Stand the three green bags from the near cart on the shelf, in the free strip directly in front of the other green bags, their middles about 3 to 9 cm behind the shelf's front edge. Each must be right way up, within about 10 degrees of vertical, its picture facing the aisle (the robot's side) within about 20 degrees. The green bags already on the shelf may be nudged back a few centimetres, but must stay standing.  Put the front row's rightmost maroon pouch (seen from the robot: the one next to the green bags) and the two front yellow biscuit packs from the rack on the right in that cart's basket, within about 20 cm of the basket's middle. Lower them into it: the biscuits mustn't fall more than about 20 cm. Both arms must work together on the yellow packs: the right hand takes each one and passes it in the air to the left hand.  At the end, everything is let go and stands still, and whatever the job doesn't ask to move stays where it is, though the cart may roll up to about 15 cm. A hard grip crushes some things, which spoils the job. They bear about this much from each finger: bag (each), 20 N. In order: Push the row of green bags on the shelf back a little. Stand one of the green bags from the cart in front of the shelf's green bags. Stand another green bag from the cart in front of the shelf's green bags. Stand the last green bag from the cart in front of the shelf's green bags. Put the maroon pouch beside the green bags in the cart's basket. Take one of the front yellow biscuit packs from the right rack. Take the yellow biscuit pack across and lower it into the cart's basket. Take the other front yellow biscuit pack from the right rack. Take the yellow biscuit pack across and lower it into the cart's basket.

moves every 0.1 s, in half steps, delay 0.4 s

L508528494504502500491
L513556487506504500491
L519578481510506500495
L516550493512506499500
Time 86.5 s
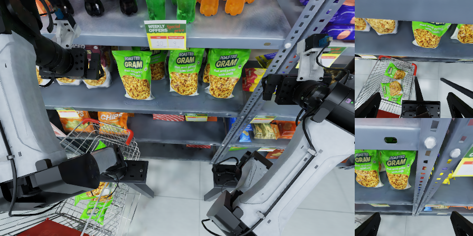C559 R568580333504552585600498497095 L431581339500587550600501498094

L516546507516508501491
L517550515518508499491
L519574513516510499495
L513550513514506497500
L513542529516506499490
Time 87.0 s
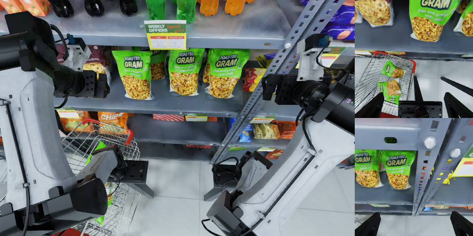C559 R568580333504552585600498497095 L434593334501587549600501497086

L512544546518508497490
L516564551516510497495
L510544542514506497500
L510534554518506497491
L511534564520506497491
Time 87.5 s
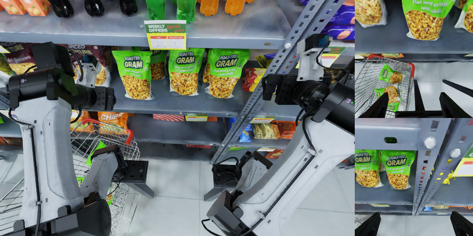C559 R568580333504552585600498497095 L436607335503584554600501492071

L515552569518506497495
L515538557514506497500
L513534561516504497491
L513534567518504499491
L517552569518506497495
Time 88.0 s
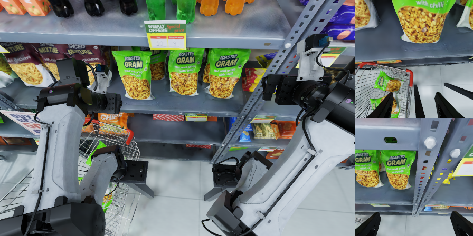C559 R568580333504552585600498497095 L438618341506582556599501488060

L512540555514504499500
L511536558518502499490
L515534563522504499490
L517550567522504499495
L514538553520502499500
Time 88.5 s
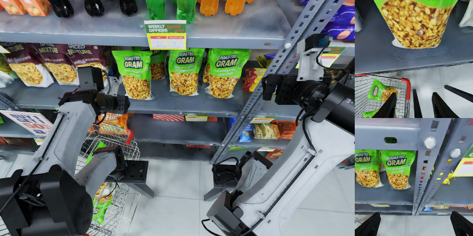C559 R568580333504552585600498497095 L442633350512582556598498482051

L513530559526502499500
L513524571532500499500
L515532575532500497500
L515528575534500494500
L511500574536498496500
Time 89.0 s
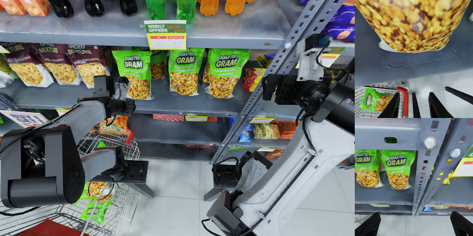C559 R568580333504552585600498497095 L445647357514580558598498479042

L511480572536498496500
L513474559528500497500
L512480550522500497500
L512484546518500497500
L514482547516500497500
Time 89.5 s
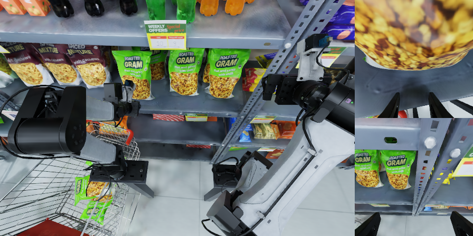C559 R568580333504552585600498497095 L447657365516575564598498478042

L510478542514500499500
L510476542514500499500
L508480538514500499500
L510482540514500497500
L510482540512500497500
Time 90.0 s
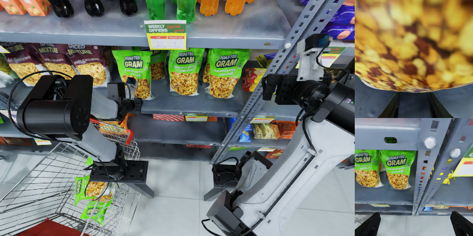C559 R568580333504552585600498497095 L449657372518569570597499477042

L512480540512500497500
L512480540512500497500
L510480534512500499500
L505482528512498499500
L505482524510498500500
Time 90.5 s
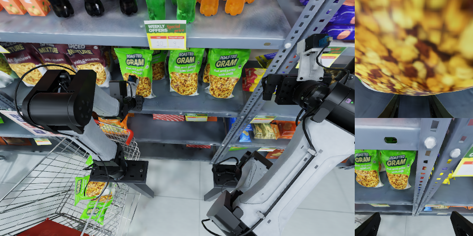C559 R568580333504552585600498497095 L450657375518567572597499477042

L503482522510498500500
L503482520510500500500
L503482520510500500500
L503484520508500498500
L503486516506500498500
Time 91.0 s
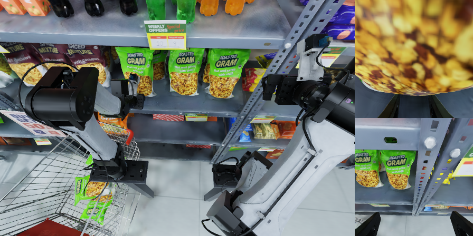C559 R568580333504552585600498497095 L451656377518566573597499477042

L502490510
hold
hold
L502502496
L502502496
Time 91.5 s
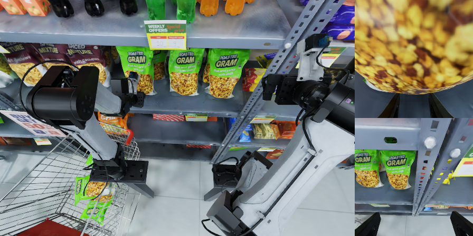C559 R568580333504552585600498497095 L451655380518563575597500477042

L502502496
hold
L500502496
hold
hold
L500502496
hold
L500502496
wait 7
L487494473492494502500
L474484447486488505500
L474486445486488505500
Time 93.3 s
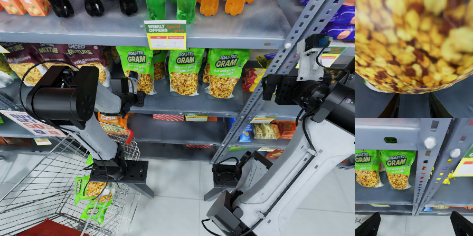C559 R568580333504552585600498497095 L452654380519563575597499476042

L459496438480482503507
L449514426470478501507
L453520430470480499500
L447518432474478493505
L439524431473476489505
